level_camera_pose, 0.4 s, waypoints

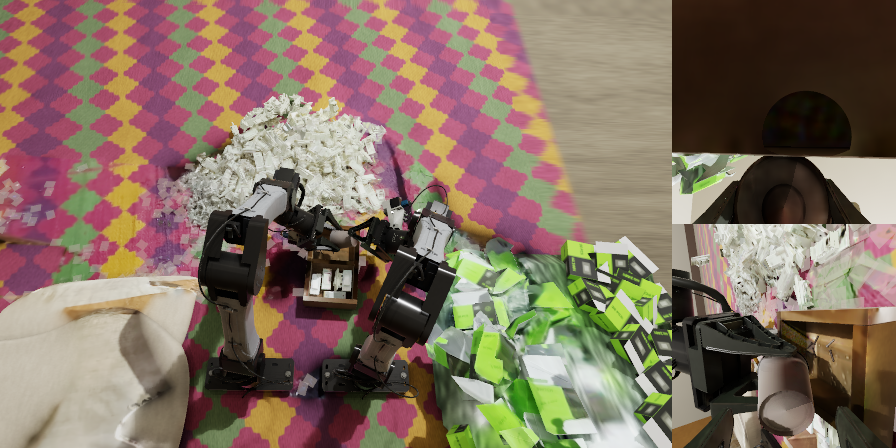R 76 851 398, -80 51 32, 51 85 -8, 67. L 23 880 408, 82 55 -17, 19 2 98, 51. Camera 969, 2 89 46, 100 -2 0
R519713350420551532551585492067 L506720352582555483519502598051

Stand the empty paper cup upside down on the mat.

R515716350420550532549586489066 L506720352582555483519502598050
